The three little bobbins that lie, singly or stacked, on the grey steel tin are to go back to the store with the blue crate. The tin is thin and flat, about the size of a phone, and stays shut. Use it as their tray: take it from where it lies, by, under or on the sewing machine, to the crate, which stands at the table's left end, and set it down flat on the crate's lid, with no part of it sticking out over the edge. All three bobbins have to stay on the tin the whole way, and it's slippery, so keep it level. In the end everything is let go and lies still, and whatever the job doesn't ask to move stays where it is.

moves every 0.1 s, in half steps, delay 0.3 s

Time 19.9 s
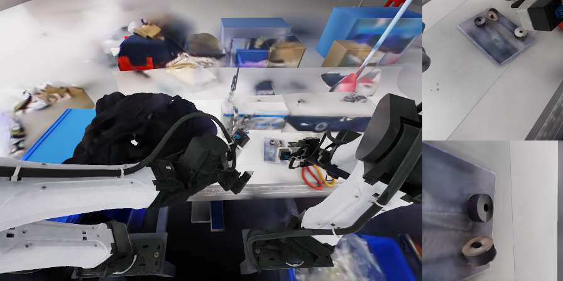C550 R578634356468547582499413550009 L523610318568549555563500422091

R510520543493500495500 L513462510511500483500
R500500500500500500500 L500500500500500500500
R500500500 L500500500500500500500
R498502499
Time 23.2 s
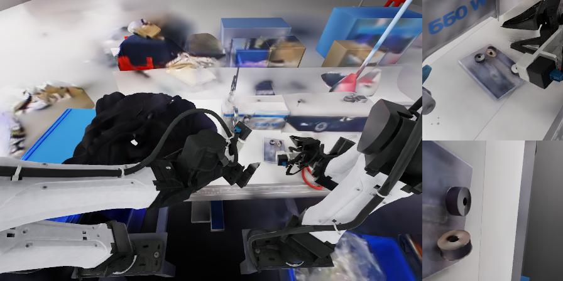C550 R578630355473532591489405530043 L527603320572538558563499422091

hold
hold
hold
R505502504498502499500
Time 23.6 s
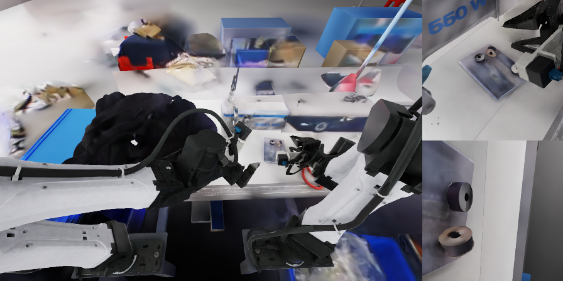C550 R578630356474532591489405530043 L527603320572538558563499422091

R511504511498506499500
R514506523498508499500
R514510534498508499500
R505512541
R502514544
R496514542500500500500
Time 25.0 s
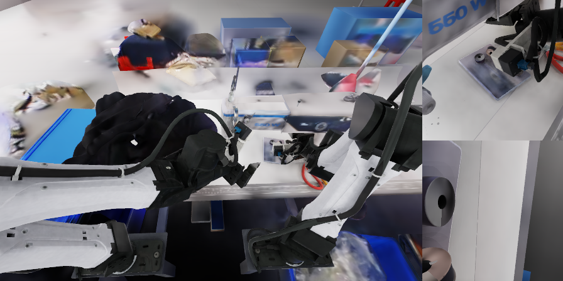C550 R579634367476533591488406531043 L527603320572538558563499422091

R491502505
R491502505
R495502502
R496502500
hold
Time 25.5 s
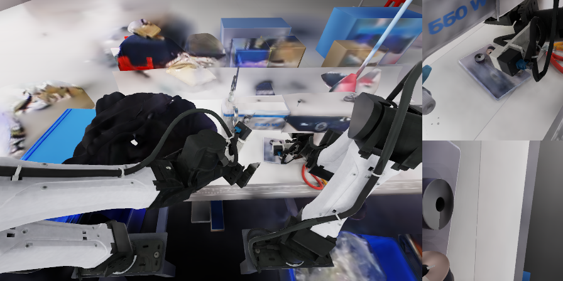C550 R579634368476533591488406530043 L527603320572538558563499422091

hold
hold
hold
hold
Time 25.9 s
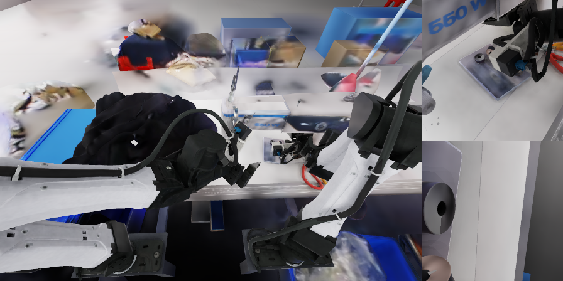C550 R579634368475533591488406530043 L527603320572538558563499422091

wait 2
R494500504499498502500
R489498506500496504500
R484496502501492507500
R484496496501490509500
R481492488503486514500
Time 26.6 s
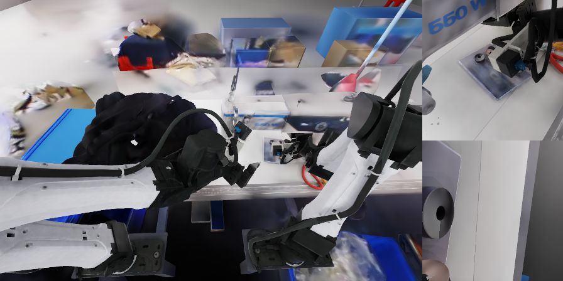C550 R578634369473532591487405529043 L527603320572538558563499422091

R481490484502482516500
R477488478503478519500
R476486473503478519500
R478486474503478519500
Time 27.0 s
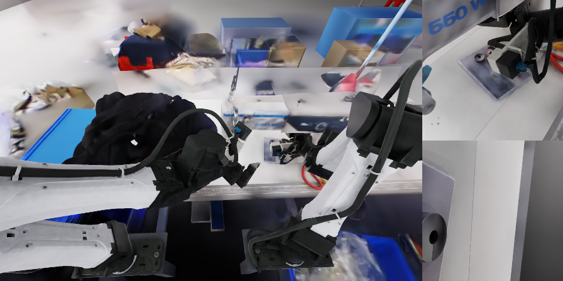C550 R574633368465529589489404527043 L527603320572538558563499422091

R478486474503480519500
R482488475502482516500
R487492479500486515500
R490496487498492510500
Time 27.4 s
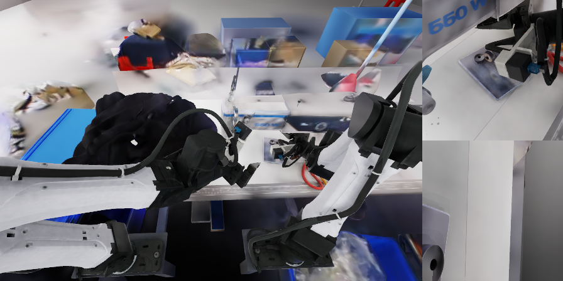C550 R569631365452524584493403524043 L527603320572538558563499422091

R491500494498496506500
R497502497
R502502496
R503502497
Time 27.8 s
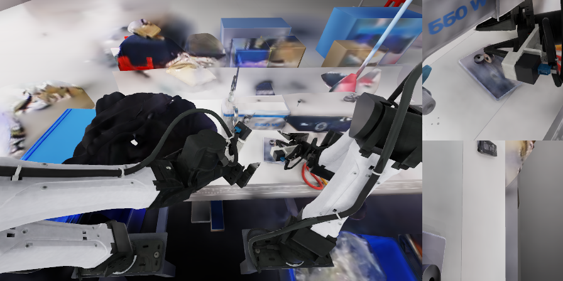C550 R567630363446521582496403522043 L527603320572538558563499422091

R503502497
R503502497
R503502497
R503502497
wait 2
R499502497497500501464
R499502497497500501464
R500498500500500500484
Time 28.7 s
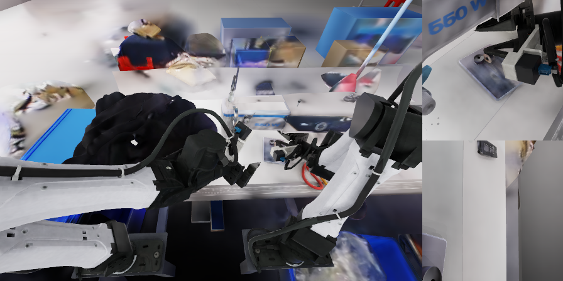C550 R567630363446521581497403523043 L527603320572538558563499422091

hold
hold
hold
R496494494
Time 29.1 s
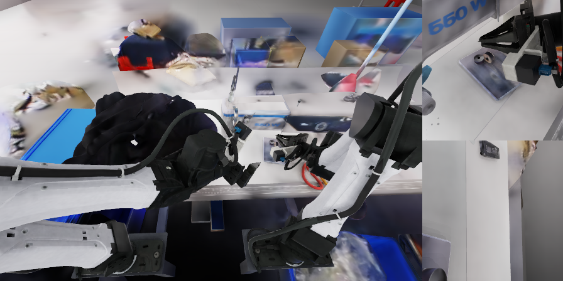C550 R566630363445522581498403525005 L527603320572538558563499422091

R493494486
R493494486
R494492489
R496492494
R496492494
R496494494
R496494494
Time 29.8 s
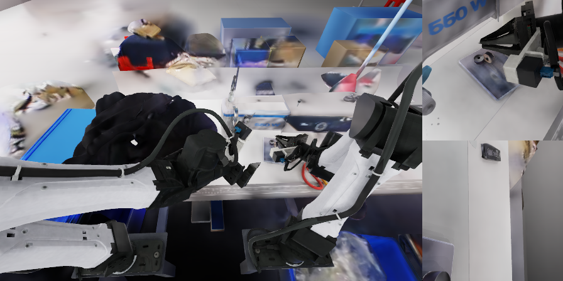C550 R566630362445522581498403525005 L527603320572538558563499422091

R497494497
R499496497
hold
hold
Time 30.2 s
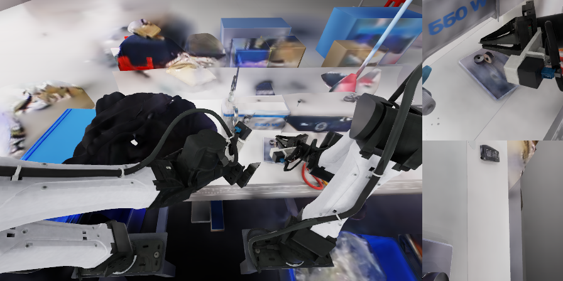C550 R565630361445521581498403524005 L527603320572538558563499422091

hold
R503502499498504499500
R503502497499506497500
R505506493497512497500
R506510490495516496500
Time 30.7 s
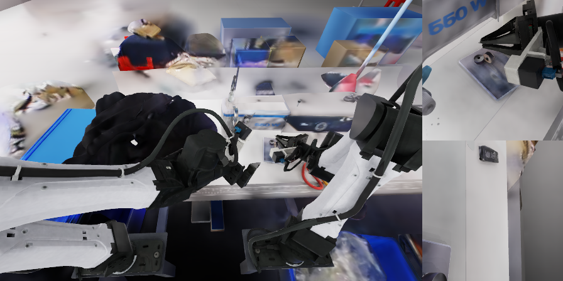C550 R565630361445521581498403524005 L527603320572538558563499422091

R509516489490520498500
R513518490488524497500
R515520495486528497500
R514522497487530495500
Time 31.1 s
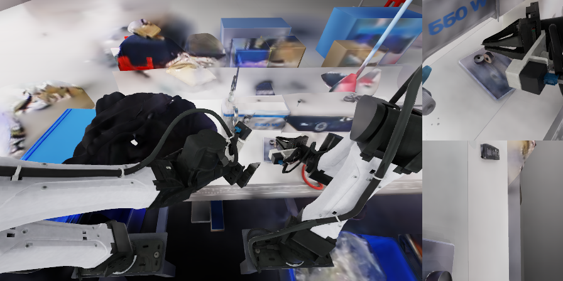C550 R565630359450523583498403525005 L527603320572538558563499422091

R510524502484532496500
R509524504484534496500
R509522510484536496500
R510520513484538496500
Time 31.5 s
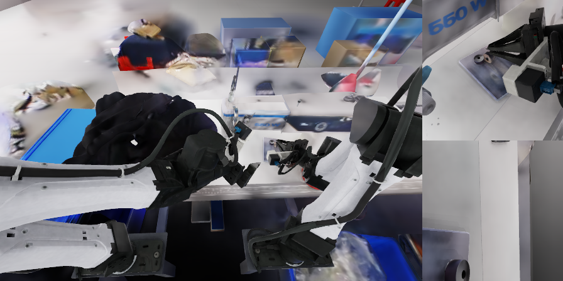C550 R566632357461529587499405531005 L527603320572538558563499422091

R509518515486538497500
R510514517489538495500
R510512517491538496500
R511510515493538495500
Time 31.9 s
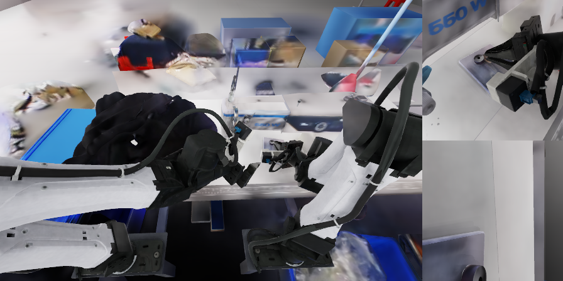C550 R564635358472535590501407536005 L527603320572538558563499422091

R514506514495538496500
R515506511497536497500
R519502508498532495500
R521504506498528495500
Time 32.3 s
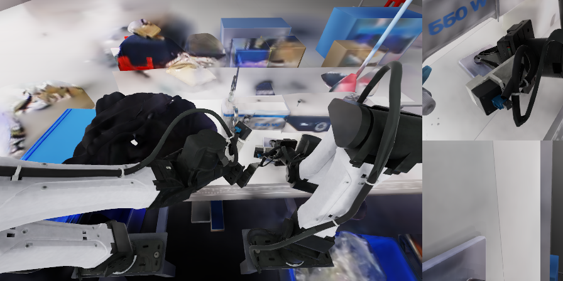C550 R563636360487538591504408539005 L527603320572538558563499422091

R516504504498520495500
R507502503500510496500
R504500502500506496500
R504502502
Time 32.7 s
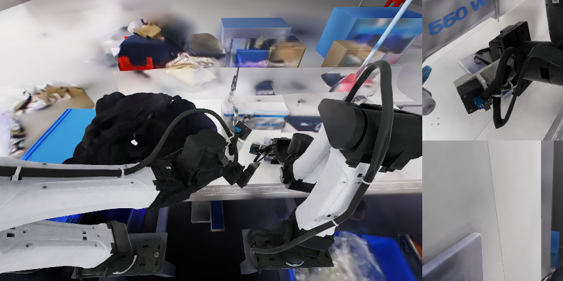C550 R564636361498539592507408539005 L527603320572538558563499422091

hold
R504502502
R502504501
hold
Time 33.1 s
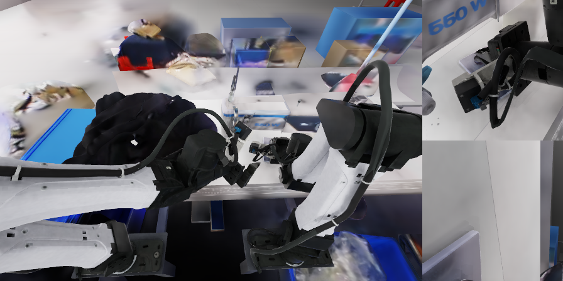C550 R564635362499539592506408538005 L527603320572538558563499422091

hold
hold
hold
hold
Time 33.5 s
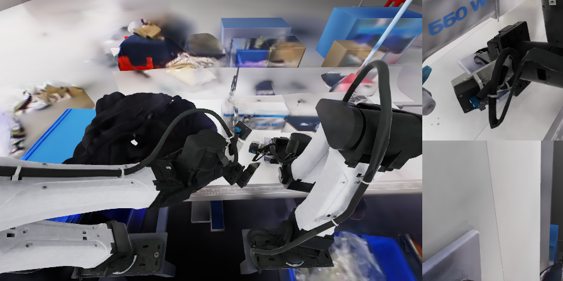C550 R564636362500539592506408539005 L527603320572538558563499422091

hold
R500502500500500500524
R500502500500500500524
R500504500500500500512
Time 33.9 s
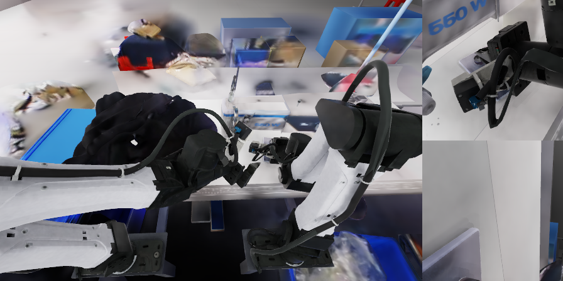C550 R564636362501539592506408539005 L527603320572538558563499422091

R500504500
R498504499
R498502499
R507502499498502499500
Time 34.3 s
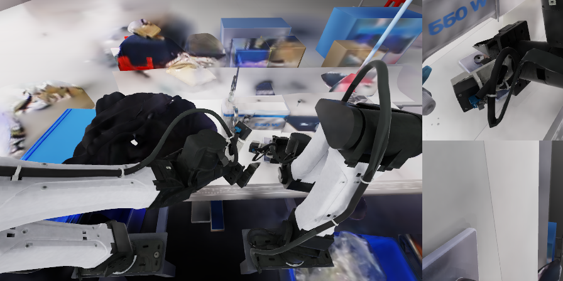C550 R564635362501538592506408538029 L527603320572538558563499422091

R513502499497506497500
R520502499497510497500
R524500499498512495500
R527498498500514494500
R530498499500516494500
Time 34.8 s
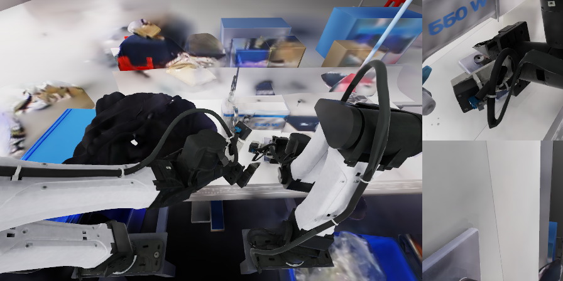C550 R565636362502538592506408538029 L527603320572538558563499422091

R531498498500516494495
R529496499500516494495
R529496499500516494495
R529494499500516494500
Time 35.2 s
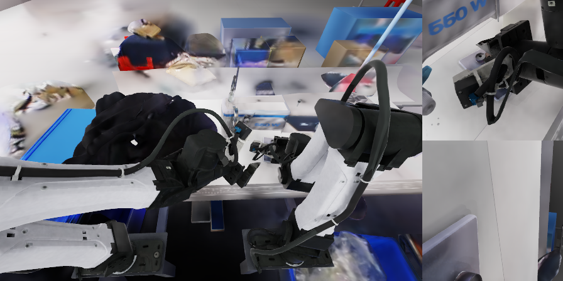C550 R567636362507539592506408538028 L527603320572538558563499422091

R524492499502512494500
R520492499502510494500
R514492502503508497500
R510494502503506497500
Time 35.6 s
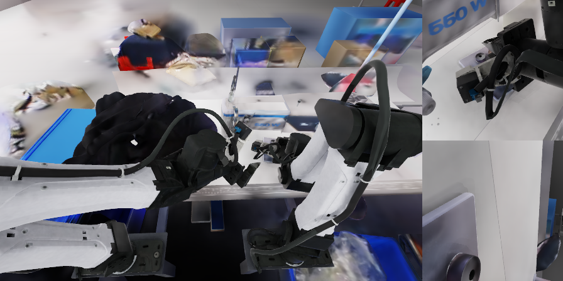C550 R570636361515539591505408538023 L527603320572538558563499422091

R508494501
R504498500
hold
hold
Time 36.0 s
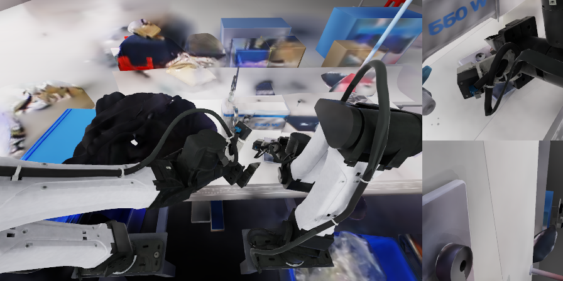C550 R572635361518537591505407537023 L527603320572538558563499422091

hold
hold
R489500500499494502500
R479500498500488506500
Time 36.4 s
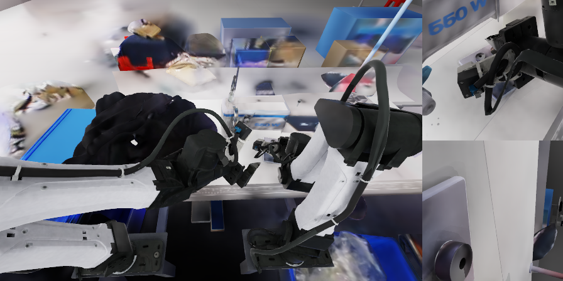C550 R573635361519537591505407537023 L527603320572538558563499422091

R474500489498486506490
R469500481495484507490
R468492474495486507491
R468484472498486506495
R471482471500488504500
R474484468500490504500
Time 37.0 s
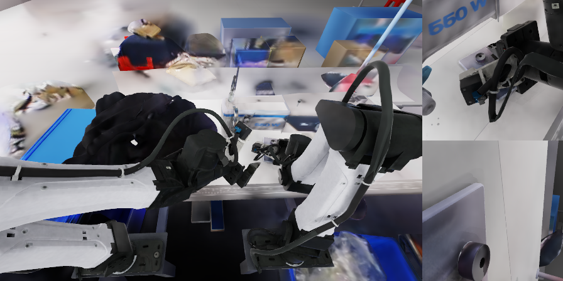C550 R570636358515541590506409541010 L527603320572538558563499422091

R476486469498490504500
R478484469500492504500
R482484480501492503500
R485488485501494503500
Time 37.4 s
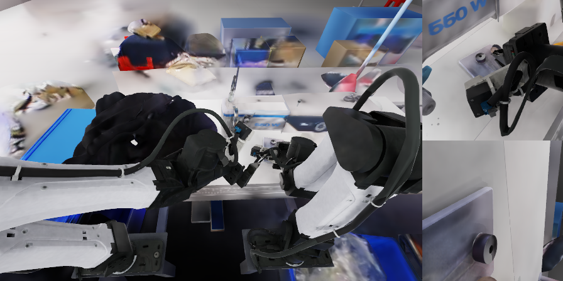C550 R567635353512543590506410542007 L527603320572538558563499422091

R489494491
R490496494
R489498495
R490498498
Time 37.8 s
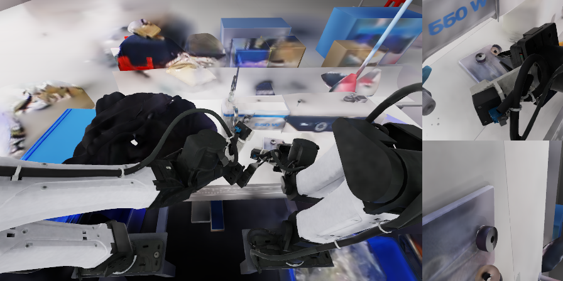C550 R566632350511543590505410542007 L527603320572538558563499422091

R490498498
R493498497
R493498497
R494498500
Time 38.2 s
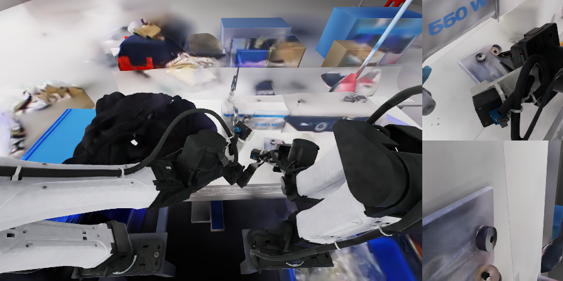C550 R566632350510543590505410543007 L527603320572538558563499422091

R496500498
hold
hold
hold
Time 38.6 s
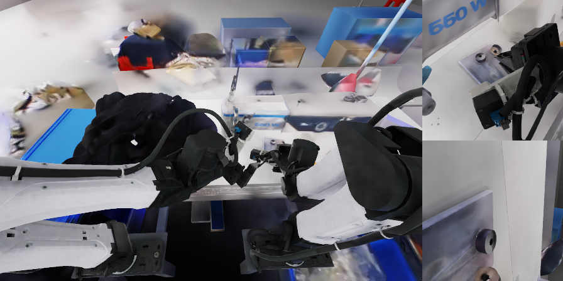C550 R565632350509543590505410542007 L527603320572538558563499422091

hold
R492500520500488500500
R483498541500476500500
R488496545500464500500
R497490540503460499500
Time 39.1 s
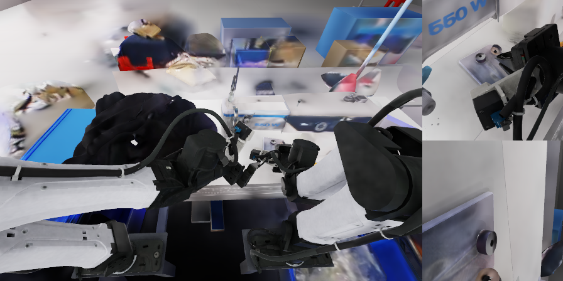C550 R564632350507543590505410543007 L527603320572538558563499422091

R508490529504456500500
R512488524506452500500
R522484520512452503500
R529478514516454504500
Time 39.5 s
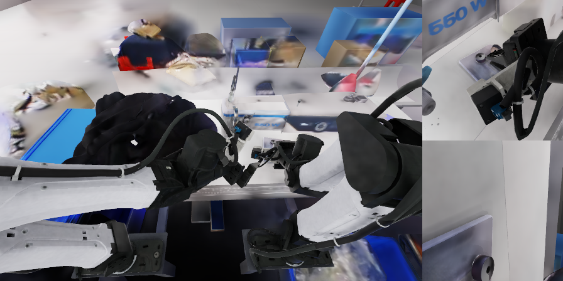C550 R564633354491545589501411545007 L527603320572538558563499422091

R535480505517458505500
R538476502519462506500
R539480501519470506500
R539482499518478503500
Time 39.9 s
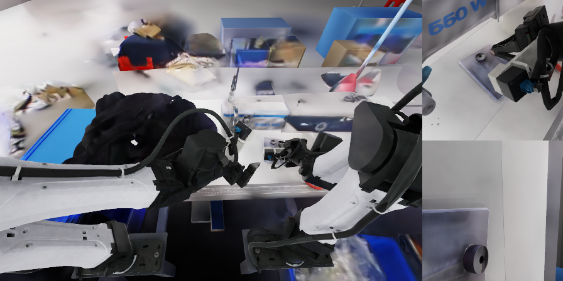C550 R570633356474542587499410544007 L527603320572538558563499422091

R527490487510490502500
R516494476504498500500
R509496484
R508494490
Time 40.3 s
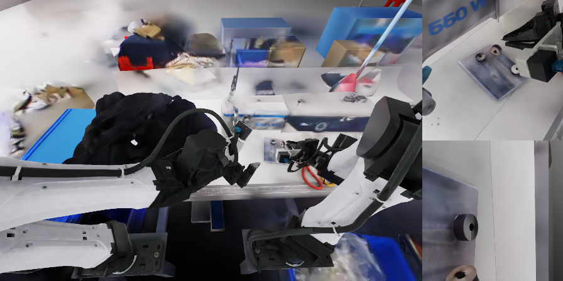C550 R576631354464536586500408539007 L527603320572538558563499422091

R506496496
R508498497
R508498497
R508498497
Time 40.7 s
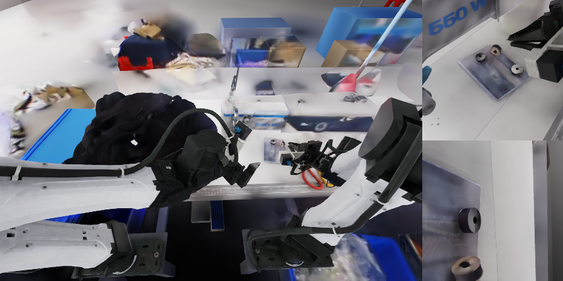C550 R576631353464536586500408539007 L527603320572538558563499422091

R505498498
hold
hold
hold
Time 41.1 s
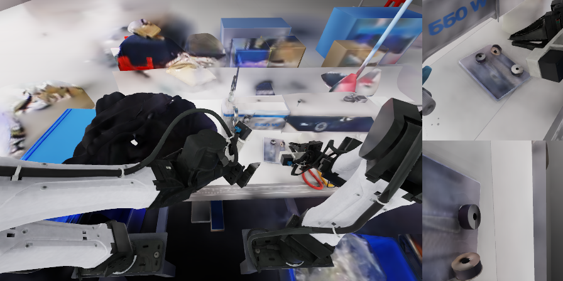C550 R577631352464536586500407538007 L527603320572538558563499422091

R507504505499504497500
R511508511498506495500
R515512521499508491500
R519518532498508488500
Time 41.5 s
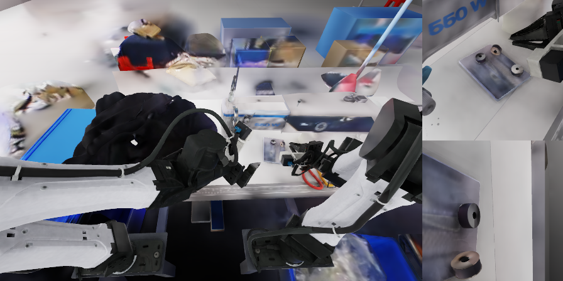C550 R577631352464535586499407538007 L527603320572538558563499422091

R518526540498508488530
R516524550501506487530
R514520551503506488514
R511520548502506490500
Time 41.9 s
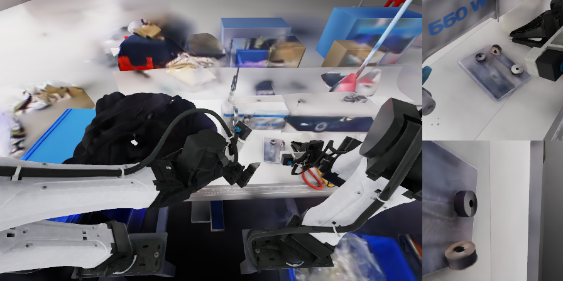C550 R579631354468535588495407536014 L527603320572538558563499422091

R506516539500504494500
R502510533502500496500
R501506524
R503506519
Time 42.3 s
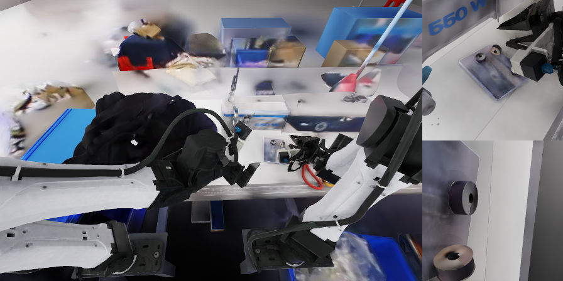C550 R580633360470534589488406532036 L527603320572538558563499422091

R502506516
R502506516
R502506516
R502504516
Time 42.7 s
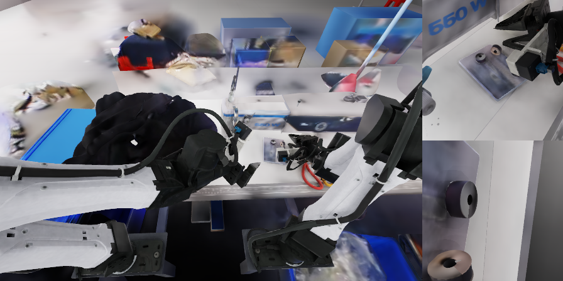C550 R580634362470534589487406531036 L527603320572538558563499422091

R502504512
R503502508
R503502503
hold
hold
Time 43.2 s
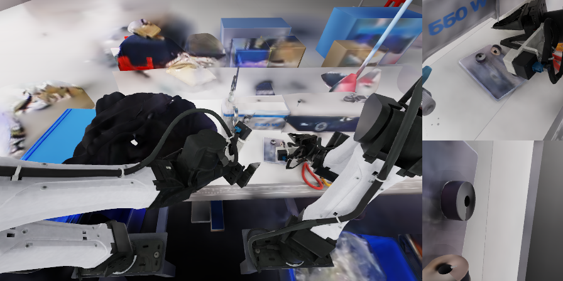C550 R580634363470534589487406531036 L527603320572538558563499422091

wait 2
R418468484514456519500
R337434466529410535500
R365464464511430537500
R436508467488470530500
